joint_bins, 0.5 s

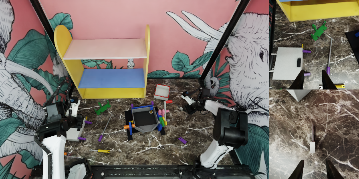R joints -12 102 62 -26 -20 -38, 396 -333 52, 42 24 -87, 50 -86 1, 38. L joints 19 51 56 -58 16 20, 238 335 222, 64 -7 -77, -11 -99 1, 31. Camera -112 36 878, 64 0 -77, -1 -100 0

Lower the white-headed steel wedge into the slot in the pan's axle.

127 129 129 126 127 128 103 128 128 128 128 128 128 83
